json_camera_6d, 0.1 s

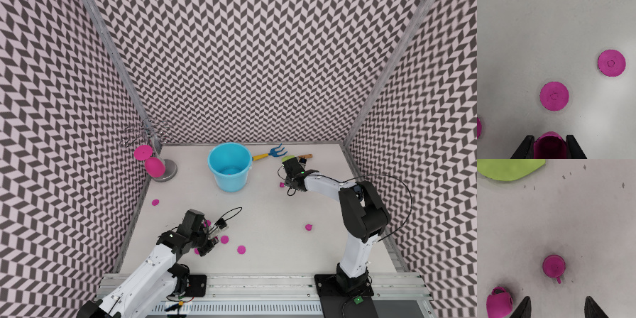R 287 116 972, 24 12 96, 92 28 -27, 44. L -97 329 798, 48 32 82, 51 66 -56, 26. Camera 887, -2 -64 -77
{"right": {"position": [0.287, 0.116, 0.972], "rotation": [0.298, -0.954, 0.041, 0.923, 0.276, -0.267], "gripper": 0.044}, "left": {"position": [-0.097, 0.329, 0.798], "rotation": [0.717, -0.680, -0.155, 0.505, 0.660, -0.556], "gripper": 0.026}}

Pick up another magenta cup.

{"right": {"position": [0.288, 0.115, 0.983], "rotation": [0.304, -0.952, 0.033, 0.920, 0.284, -0.270], "gripper": 0.045}, "left": {"position": [-0.079, 0.326, 0.809], "rotation": [0.720, -0.678, -0.149, 0.502, 0.656, -0.564], "gripper": 0.019}}
